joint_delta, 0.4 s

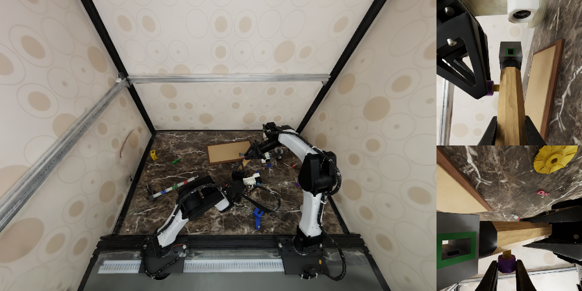R joints 11 122 105 -68 -50 102, 395 -99 154, -9 76 -64, -100 -4 9, 17. L joints -59 129 54 73 -43 77, 357 -68 111, 96 -27 -2, -8 -20 -98, 28. Camera -55 64 799, 63 -1 -77, -1 -100 0

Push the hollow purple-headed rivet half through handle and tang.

R498500494504495495483 L500500500500500500472
